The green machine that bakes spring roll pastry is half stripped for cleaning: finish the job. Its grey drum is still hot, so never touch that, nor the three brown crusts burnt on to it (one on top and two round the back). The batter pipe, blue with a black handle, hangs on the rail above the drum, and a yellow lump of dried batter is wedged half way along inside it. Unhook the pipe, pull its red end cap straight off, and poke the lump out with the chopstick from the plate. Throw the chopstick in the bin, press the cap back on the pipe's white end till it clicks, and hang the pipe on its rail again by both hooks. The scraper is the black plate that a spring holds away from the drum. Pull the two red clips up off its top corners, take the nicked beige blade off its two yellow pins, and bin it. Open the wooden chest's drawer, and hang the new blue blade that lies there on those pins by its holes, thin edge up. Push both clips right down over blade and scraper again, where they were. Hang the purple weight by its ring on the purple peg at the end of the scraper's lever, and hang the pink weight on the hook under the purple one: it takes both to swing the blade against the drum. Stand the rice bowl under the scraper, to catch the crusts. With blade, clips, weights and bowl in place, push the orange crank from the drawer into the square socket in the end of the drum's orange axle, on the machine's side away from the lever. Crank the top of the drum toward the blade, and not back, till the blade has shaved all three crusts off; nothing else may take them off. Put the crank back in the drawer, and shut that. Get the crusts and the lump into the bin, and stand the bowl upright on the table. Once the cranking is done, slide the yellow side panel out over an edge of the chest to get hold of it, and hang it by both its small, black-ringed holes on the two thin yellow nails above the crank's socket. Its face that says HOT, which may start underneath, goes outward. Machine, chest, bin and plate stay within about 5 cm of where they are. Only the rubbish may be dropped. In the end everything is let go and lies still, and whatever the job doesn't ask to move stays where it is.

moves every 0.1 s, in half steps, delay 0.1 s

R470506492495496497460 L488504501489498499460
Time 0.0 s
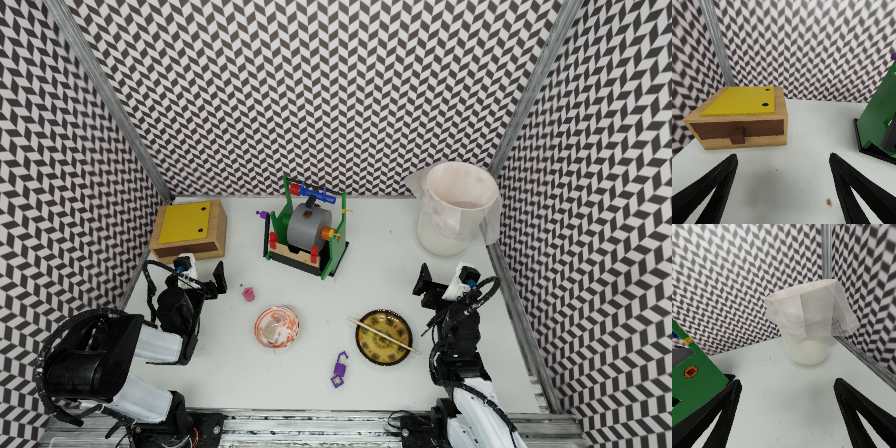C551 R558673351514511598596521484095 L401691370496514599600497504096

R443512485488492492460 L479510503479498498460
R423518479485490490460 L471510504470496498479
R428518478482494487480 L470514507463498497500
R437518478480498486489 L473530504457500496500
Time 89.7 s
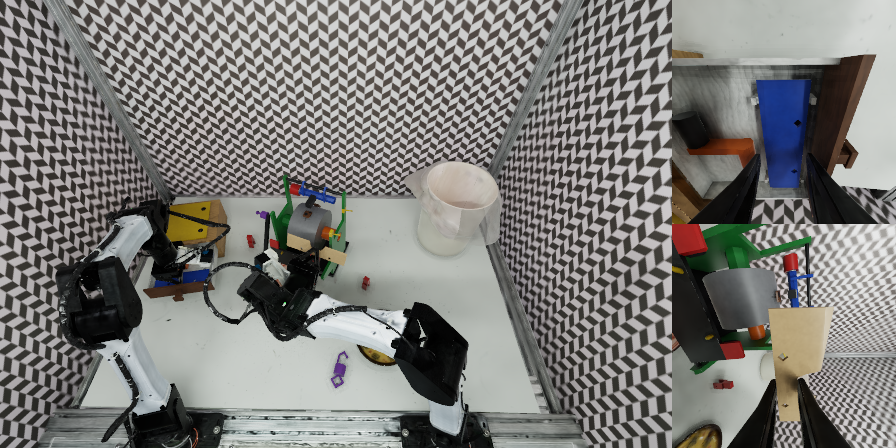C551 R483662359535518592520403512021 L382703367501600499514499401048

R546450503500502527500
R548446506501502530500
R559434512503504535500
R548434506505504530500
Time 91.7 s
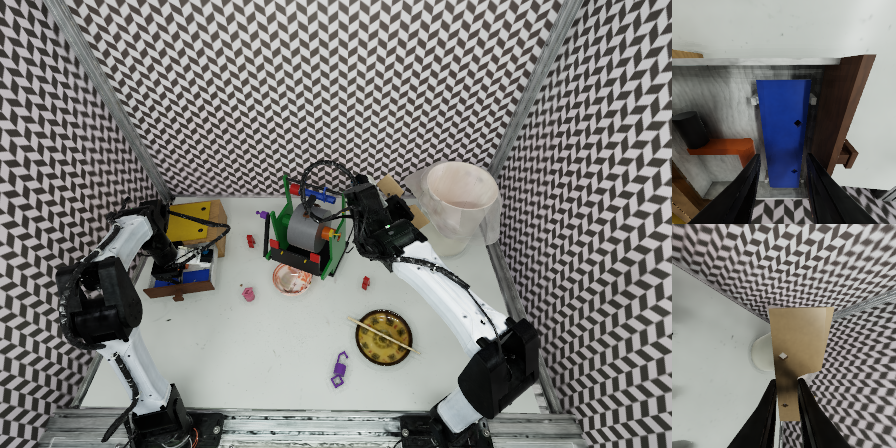C551 R534643379546541579564423502021 L382703367501600499514499401048

R533422510521500526500
R535420511522498527500
R546408519526500529500
R533422514524500523500
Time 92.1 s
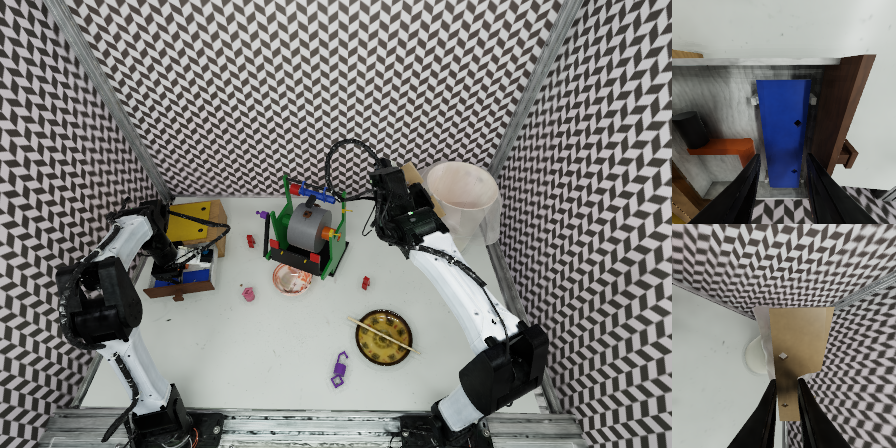C551 R546637383547543577572431494021 L382703367501600499514499401048

R530428515522498522500
R529432521521498521500
R539428529521500524500
R529436523520500519500
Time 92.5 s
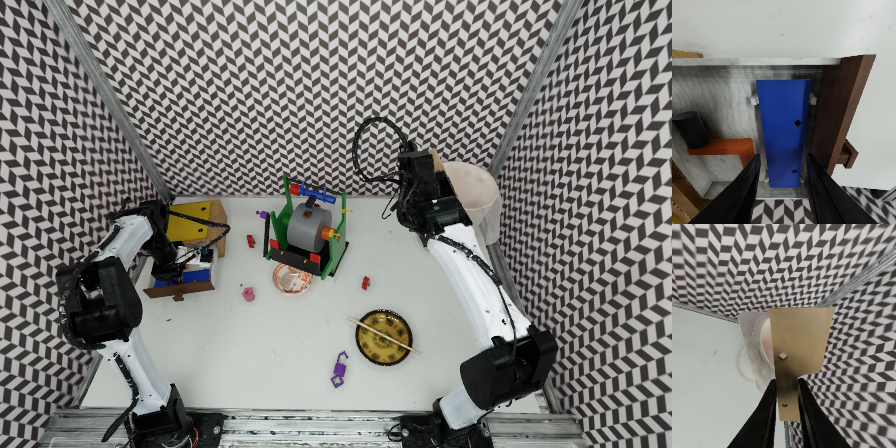C551 R554632385547543577577437488021 L382703367501600499514499401048

R527440522521498517500
R529440523521496517500
R540430531523498521500
R529434523523498516500
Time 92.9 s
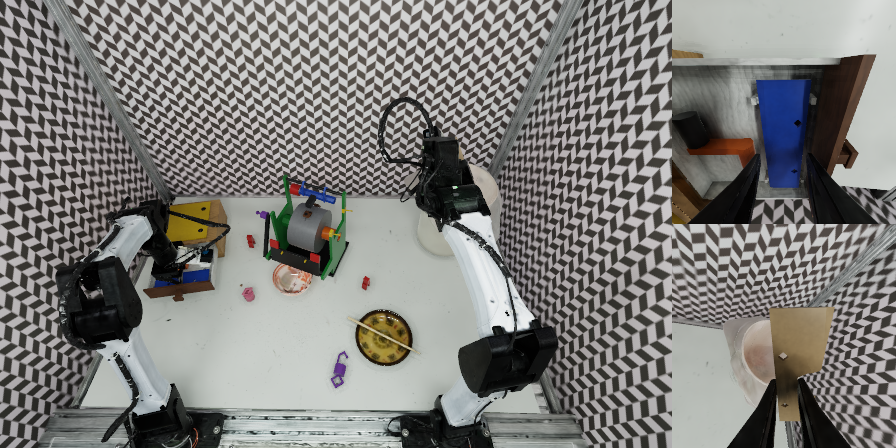C551 R564628389548543576581444481021 L382703367501600499514499401048

R526444529521498515500
R527456536519498516500
R536456549521498517500
R533484555513500513500
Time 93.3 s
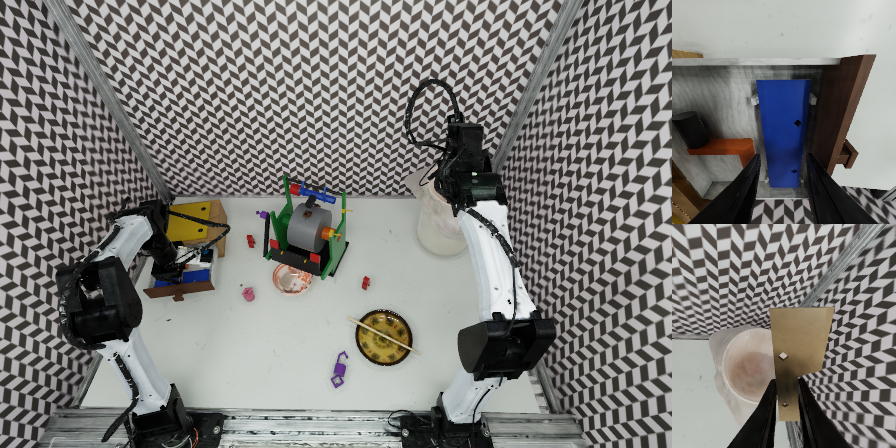C551 R574625395548544576584452475021 L382703367501600499514499401048

R515508555506496510500
R495518554503494508500
R483506543506492505500
R480496535507492504500
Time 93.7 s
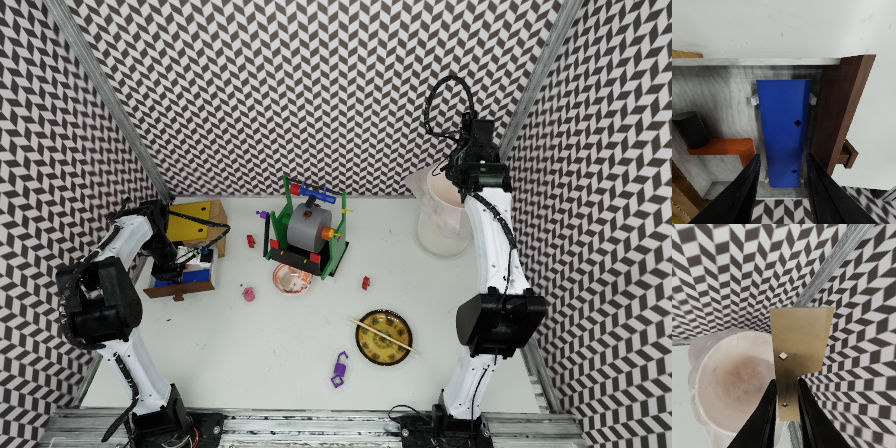C551 R582632403549549572585455473021 L382703367501600499514499401048

R479484528511492501500
R481480529511494501500
R482480527511494501500
R482478527512494499500
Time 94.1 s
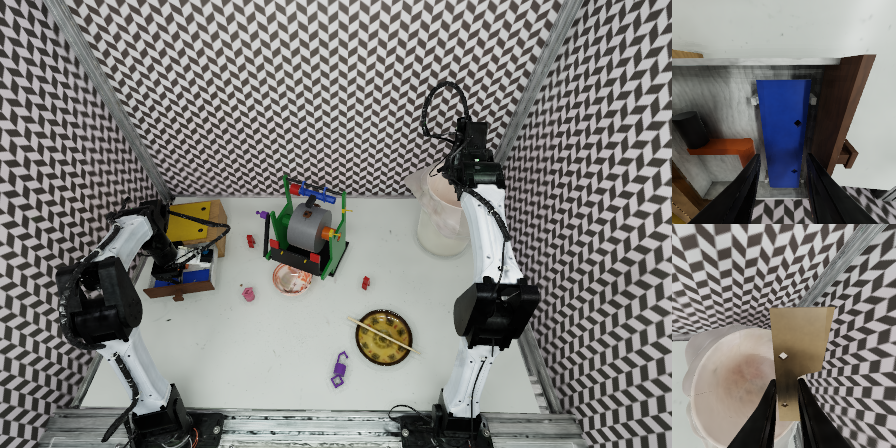C551 R582638406548553570586455475021 L382703367501600499514499401048

R480476521512494499500
R481472520512494499500
R481470520512494499500
R481470520512494499500
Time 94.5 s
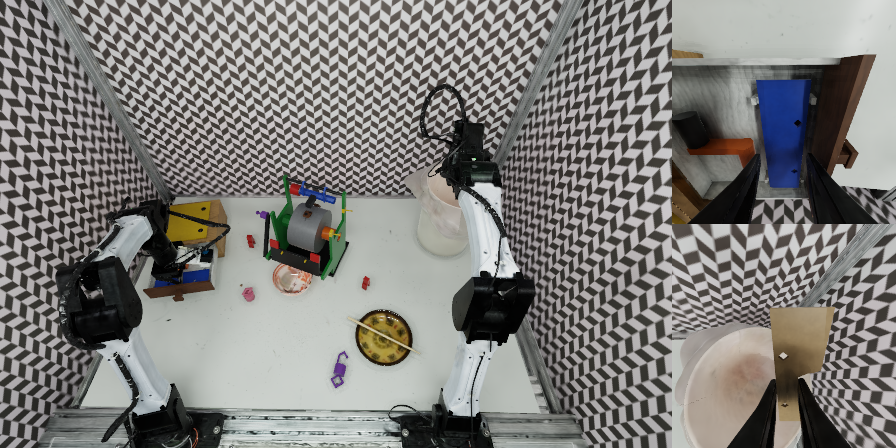C551 R582642408548554569586455476021 L382703367501600499514499401048

R481472520512494499500
R480468517512494499500
R479462514514494498500
R479458512514494498500
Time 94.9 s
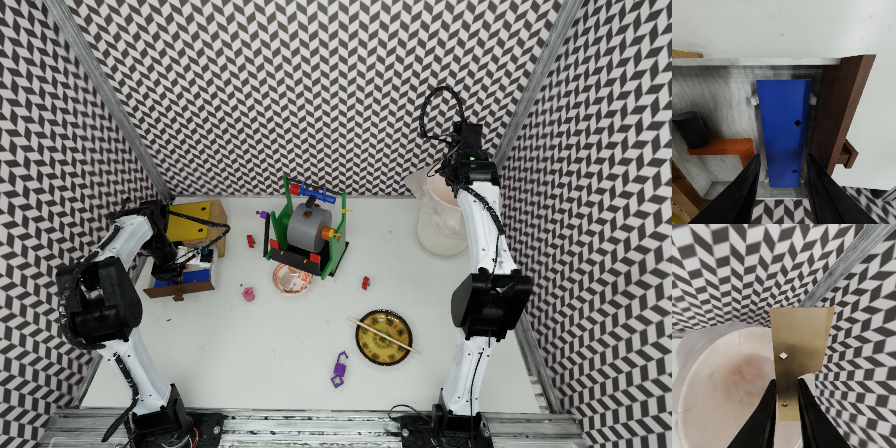C551 R582644409548556568586455477021 L382703367501600499514499401048

R479454510516494499500
R479456510516494499500
R479454510516494499500
R481456511514494498500
R486458506514496498500
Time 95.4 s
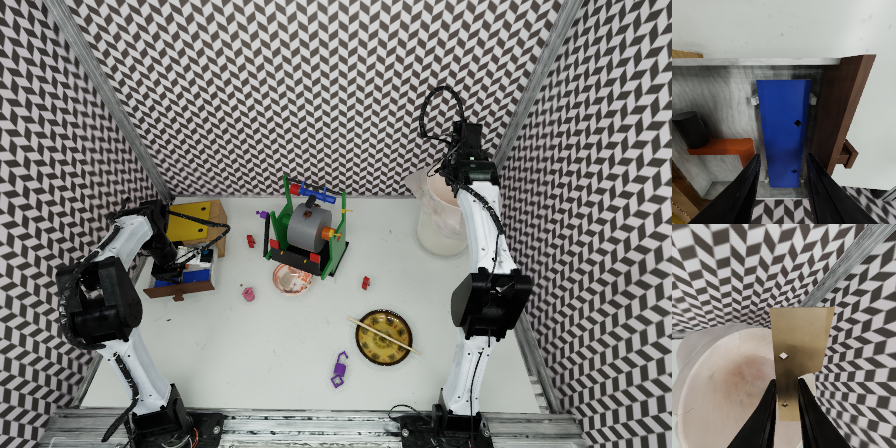C551 R582643410547555569586455477021 L382703367501600499514499401048

R488466505512496499500
R488482501505498498500
R490488497
R496490496
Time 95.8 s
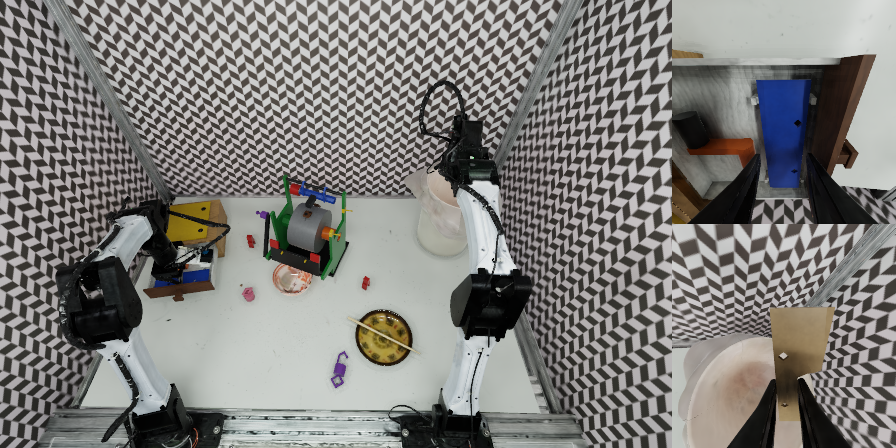C551 R581640412546551572586456476021 L382703367501600499514499401048

R501490494
R504490493
R504490493
R505492494
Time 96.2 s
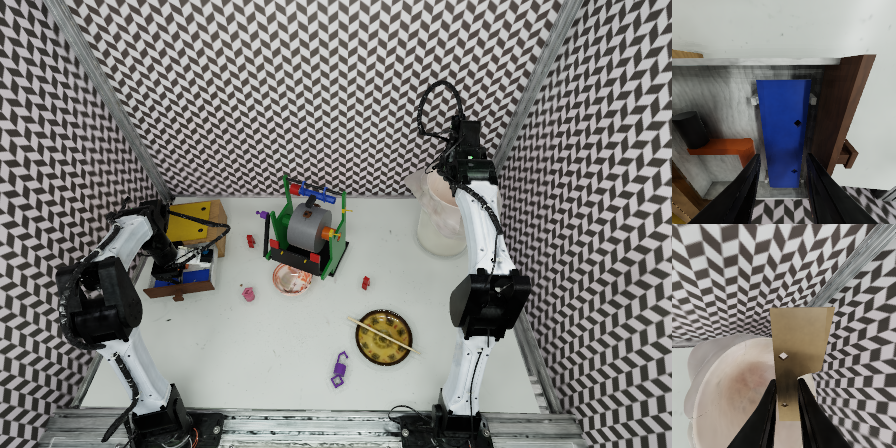C551 R580640412546551572587456476021 L382703367501600499514499401048

R505494494
R504496496
R504500497
R503504499
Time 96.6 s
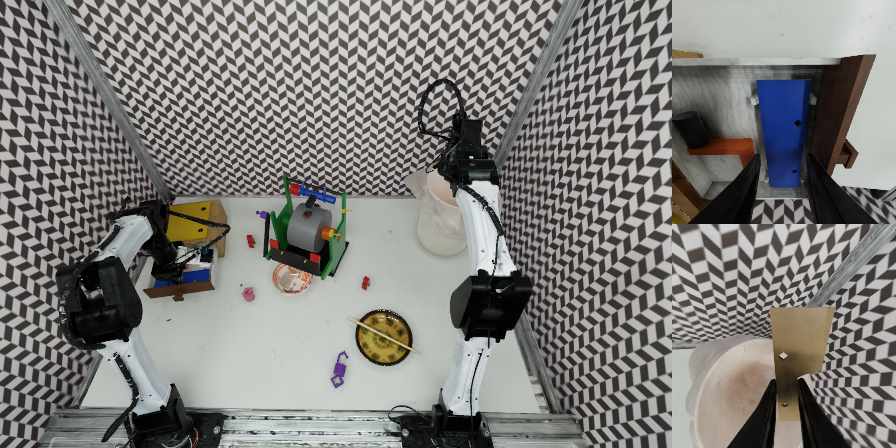C551 R580638411547550573586456475021 L382703367501600499514499401048

R503508499
R503508499
R501508498
R500508500
R500506500
R500506500
R502506501499498502530
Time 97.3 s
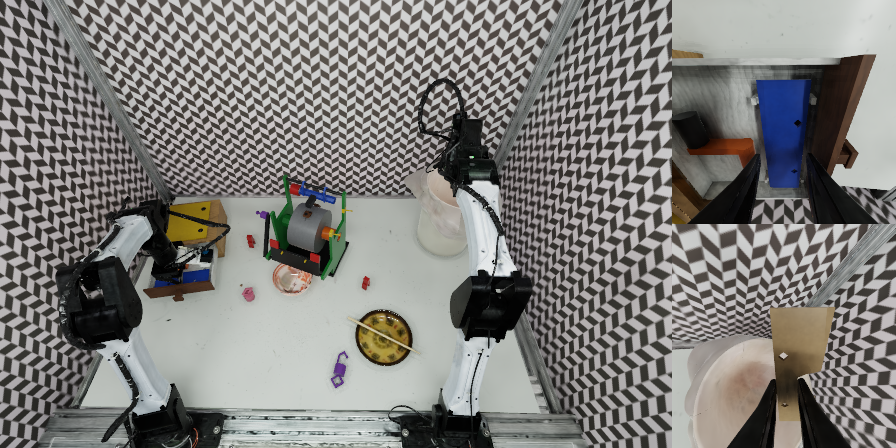C551 R581638411547550572586456475021 L382703367501600499514499401048

R500506500499498502530
R499506502499498502518
R495506502
R496506503
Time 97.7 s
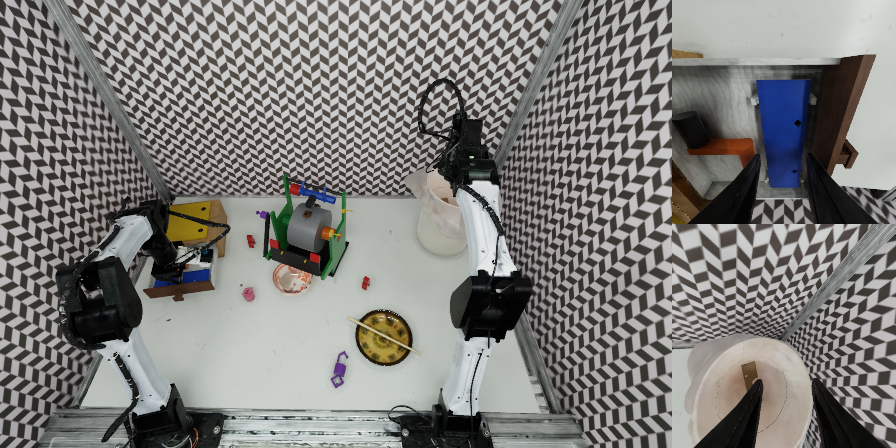C551 R581638411547550572586456475050 L382703367501600499514499401048

R497506501
R497504501
hold
hold
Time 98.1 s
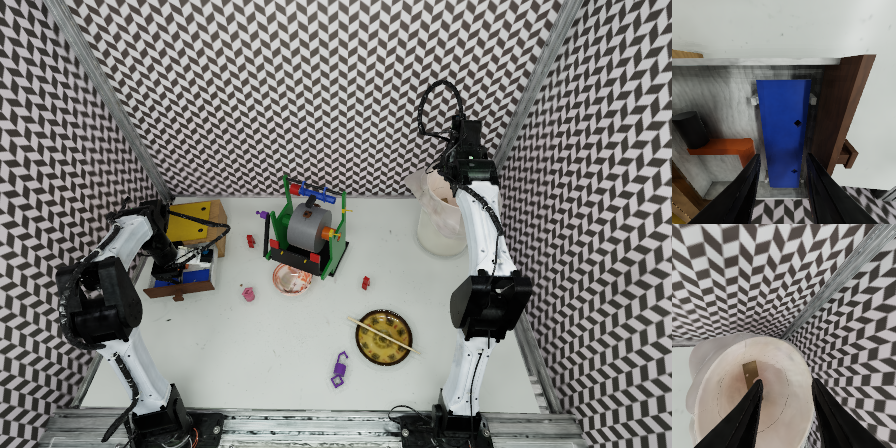C551 R580639411546551572587456476050 L382703367501600499514499401048

R500496500
R500496500
R500496500
R502496501
hold
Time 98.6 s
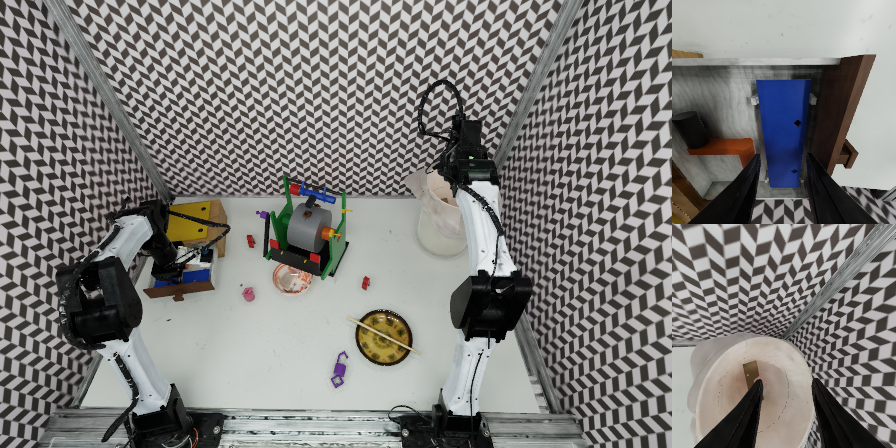C551 R580639411546551573587456476050 L382703367501600499514499401048

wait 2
L500506500
L499514497496500500500
L501512498
L501518498
L501524498494500499500
L499524497494500499500
L499524497494500499500
L501520498
L501516498
L501516498
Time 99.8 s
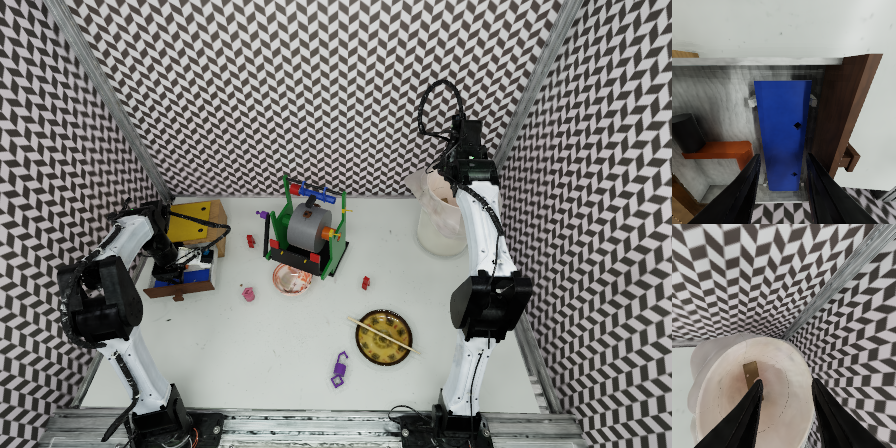C551 R580639411546551573587456476050 L382705367501600498514498401048

L501516498
L501514498
L501510498
L498506499
L498502499
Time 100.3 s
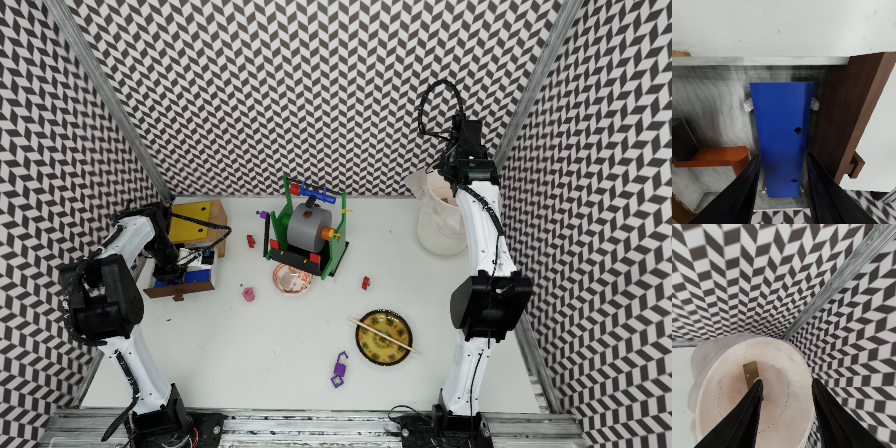C551 R580639411546551573587456476050 L382706367501600497514496401048

hold
hold
hold
L500500500
L499502502
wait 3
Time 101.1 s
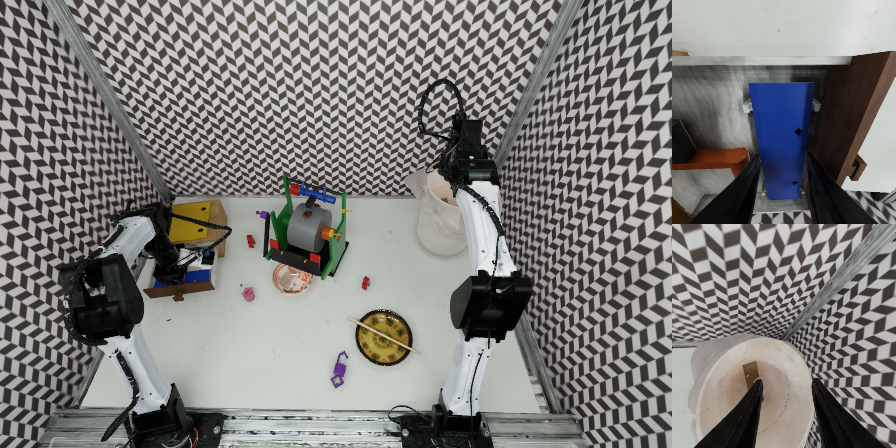C551 R580638411546551573587456476050 L382707367502600496514496401048

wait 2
L499498502500502500495
L499498502500502500495
L499498502500500500495
L499498502500500500495
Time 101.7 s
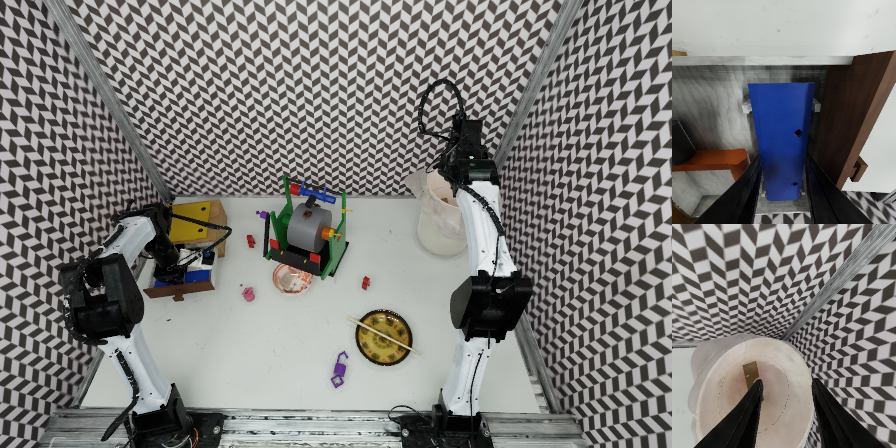C551 R580638411546551573587456476050 L382707367502600496514496401044

L499496502500500500495
L499496502500500500495
L499496502500500500495
L499496502500500500495
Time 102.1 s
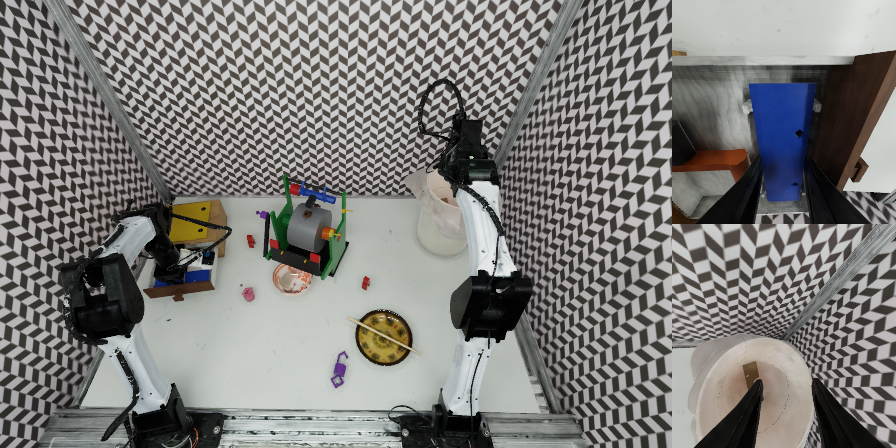C551 R580638411546551573587456476050 L382707367502600496514496401042

L500498500500500500508
hold
hold
hold
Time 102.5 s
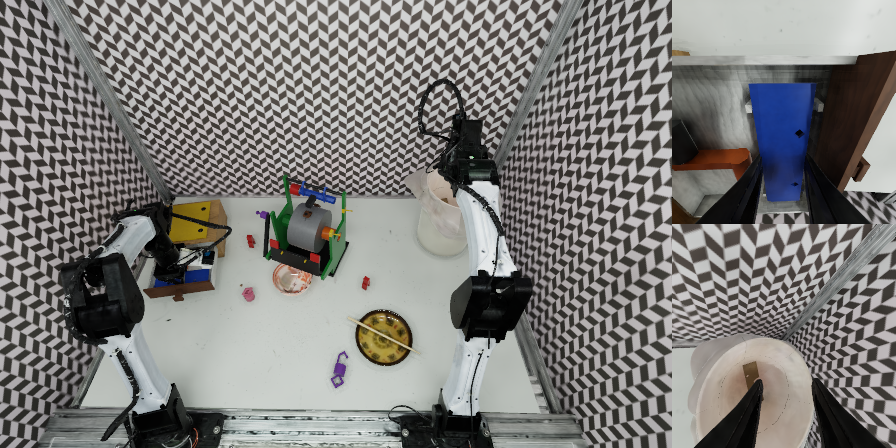C551 R580638411546551573587456476050 L382707367501600496514496401042

L501486498
L501472498
L500444500
L500424500
L520420496512506504500
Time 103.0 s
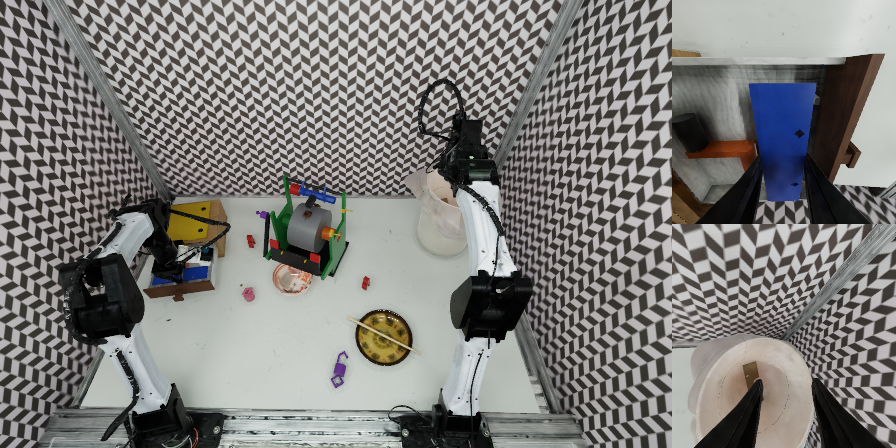C551 R580638411546551573587456476050 L382702368501600497514497401042

L540426491522512509500
L560442483532518512500
L573446492546522514500
L571452506556520513500
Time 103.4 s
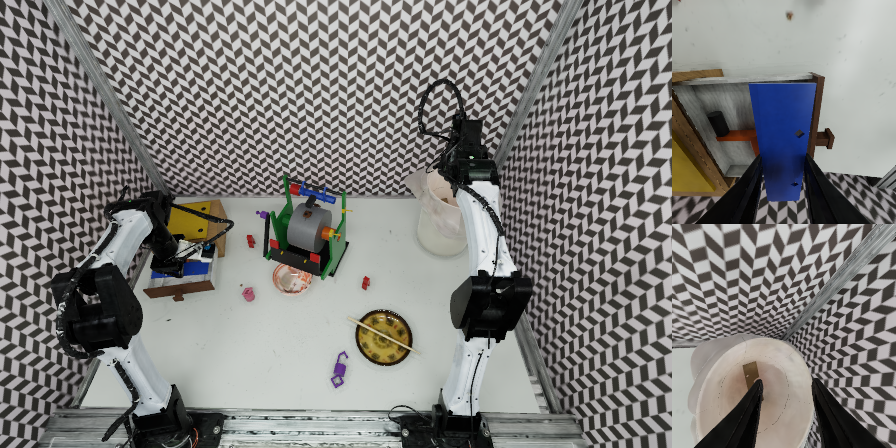C551 R580638411546551573587456476050 L388693366498600504507505400042

L565458517561518513500
L563458527563516509500
L565456530566514506500
L567454531568514503500
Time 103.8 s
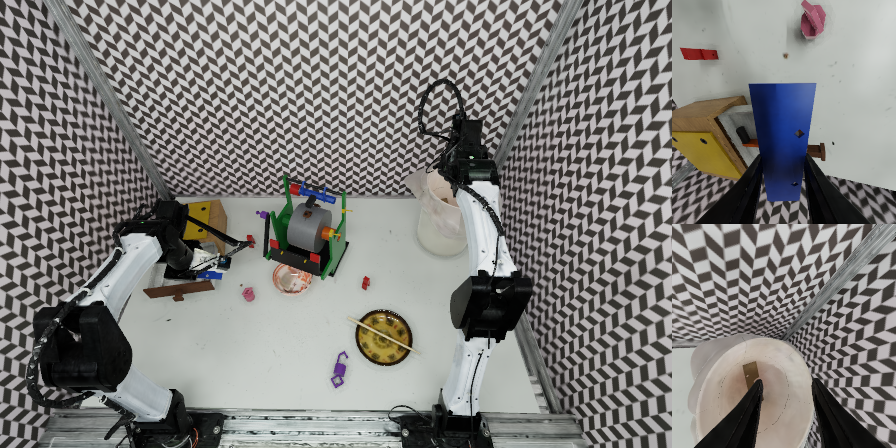C551 R580638411546551573587456476050 L400689363495596527493527404042

L567450531570512499500
L569446532570512495500
L571442533571512493500
L573438532572512489500
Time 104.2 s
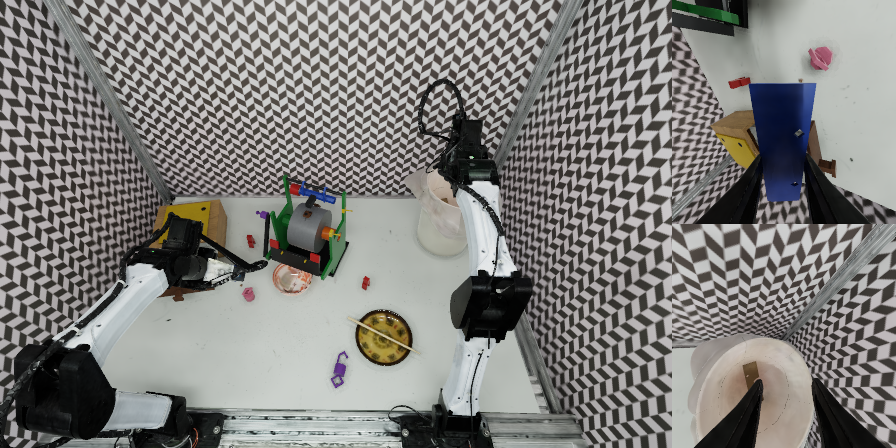C551 R580638411546551573587456476050 L411686363498586550482549415042

L574436530572510487500
L574432530572510482500
L575426529572510478500
L576422527573510474500
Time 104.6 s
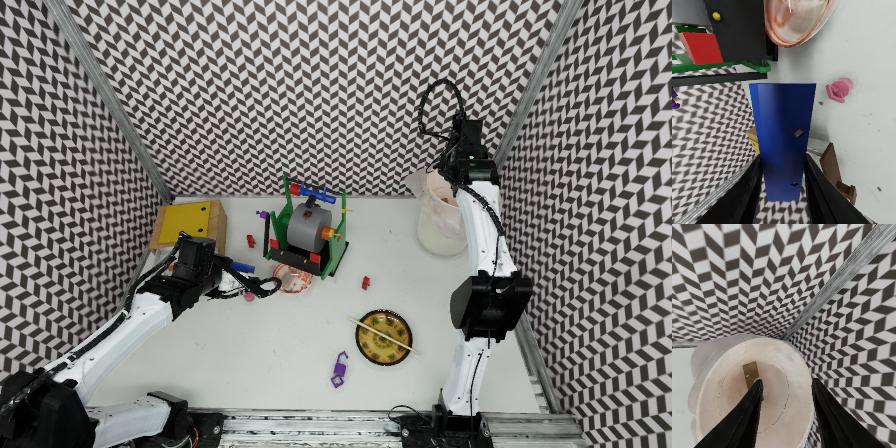C551 R580638411546551573587456476050 L423684363507571570476569432042

L577418525573510470500
L580416522572510464500
L582412519572512460500
L588424517567512460500
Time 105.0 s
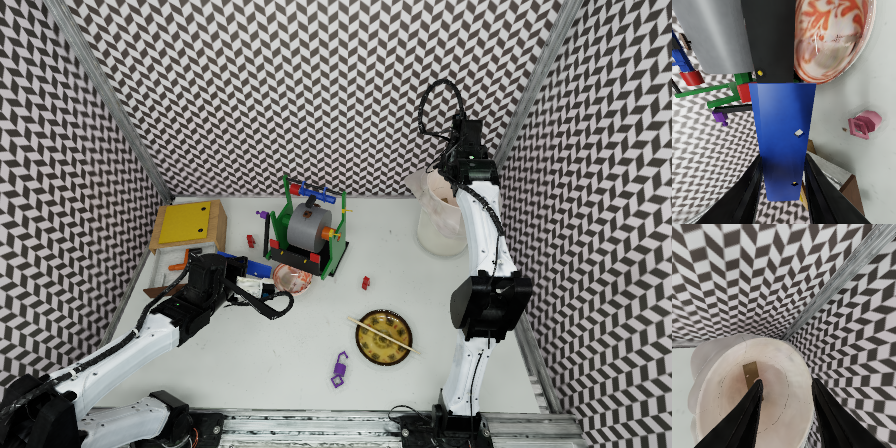C551 R580638411546551573587456476050 L435681363520552583476585452042

L589438514561512459500
L580450511553510462500
L572464507545508464500
L564466505539506466500
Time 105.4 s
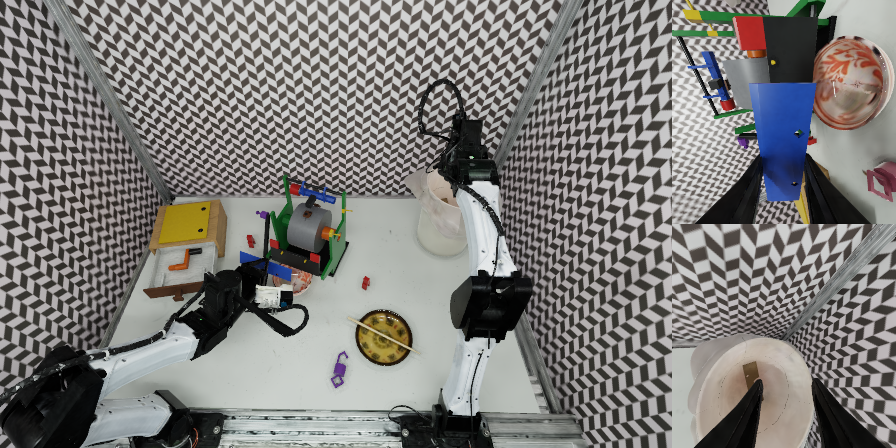C551 R580638411546551573587456476050 L449683363532535588481593470042

L560470505534504468500
L548470502529504470500
L529456501525500472500
L513448500522498473500
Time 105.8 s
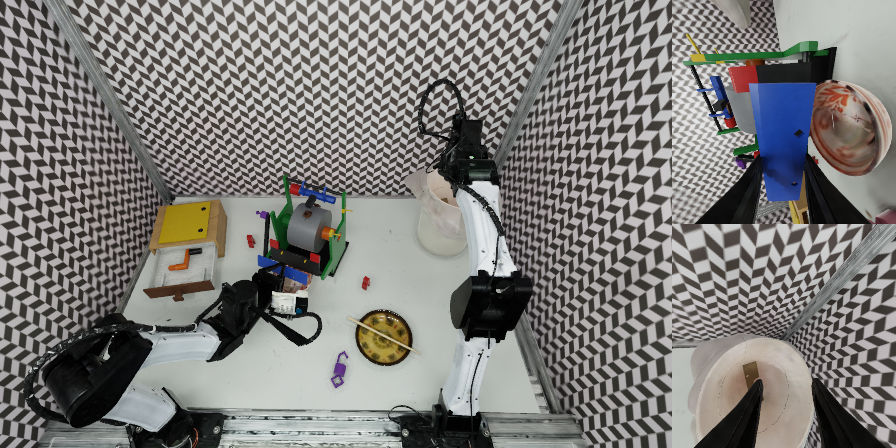C551 R580638411546551573587456476050 L459688363538528588484596477042

L507450499521498477500
L509460509517498479500
L510470516513498482500
L510468521513498484500
